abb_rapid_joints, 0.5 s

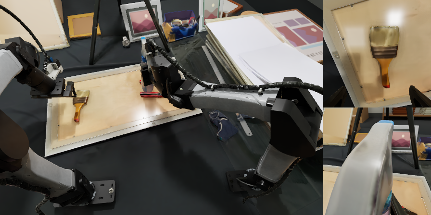R joints 50 113 78 17 26 9, 428 79 208, 89 36 -29, 38 -93 0, 37. L joints 19 101 81 -59 4 19, 348 422 126, 19 0 -98, 0 -100 0, 93. Camera -2 71 635, 48 -8 -88, -7 -100 5
T_ROB_R: MoveAbsJ [49.8,113.3,78.1,16.6,26.0,8.7], vmax, fine, tool0;
T_ROB_R: g_MoveTo 37.3;
T_ROB_L: MoveAbsJ [19.4,101.3,81.0,-59.4,3.9,19.1], vmax, fine, tool0;
T_ROB_L: g_MoveTo 92.6;

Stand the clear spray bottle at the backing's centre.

T_ROB_R: MoveAbsJ [54.3,125.5,93.3,12.3,17.5,5.7], vmax, fine, tool0;
T_ROB_R: g_MoveTo 0.0;
T_ROB_L: g_MoveTo 93.2;
